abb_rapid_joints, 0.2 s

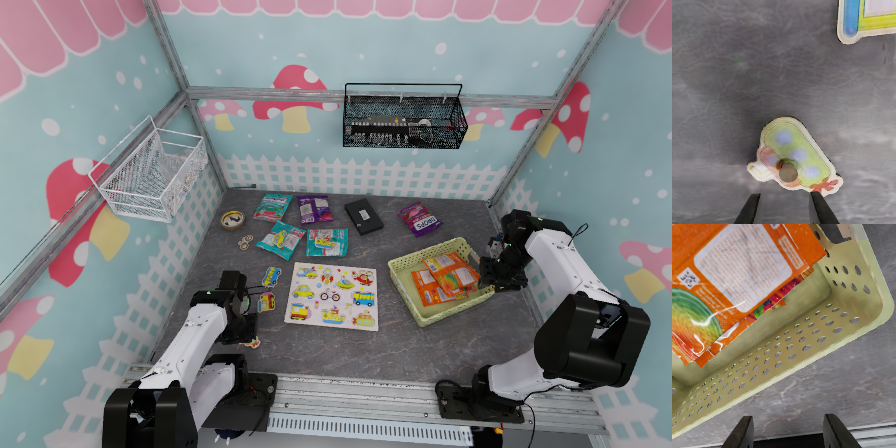R joints -11 89 74 -76 0 -1, 261 -354 143, -2 0 -100, -17 -98 1, 43. L joints 4 54 26 -59 -1 -5, 120 317 36, 4 2 -100, 15 -99 -2, 28. Camera -117 55 833, 64 3 -77, 6 -100 1
T_ROB_R: MoveAbsJ [-10.8,88.9,74.0,-75.7,0.0,-0.6], vmax, fine, tool0;
T_ROB_R: g_MoveTo 43.0;
T_ROB_L: MoveAbsJ [3.8,54.2,26.0,-59.4,-1.1,-4.8], vmax, fine, tool0;
T_ROB_L: g_MoveTo 28.2;

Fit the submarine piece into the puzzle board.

T_ROB_R: g_MoveTo 44.1;
T_ROB_L: MoveAbsJ [4.1,60.0,24.9,-54.4,-0.8,-4.5], vmax, fine, tool0;
T_ROB_L: g_MoveTo 28.0;
